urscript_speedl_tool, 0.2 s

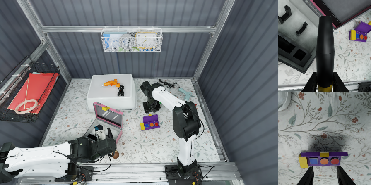R 72 769 470, 0 100 4, 98 -1 18, 38. L -155 745 252, 27 82 51, 89 -42 20, 24. Camera 867, -1 77 64, 100 1 0

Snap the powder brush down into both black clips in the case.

speedl(in_tool([0.000, 0.000, 0.000, 0.00, 0.00, 0.00]), a=5) # right
rq_move(145) # right
speedl(in_tool([0.006, -0.077, -0.024, 0.26, -0.08, -0.68]), a=5) # left
rq_move(255) # left
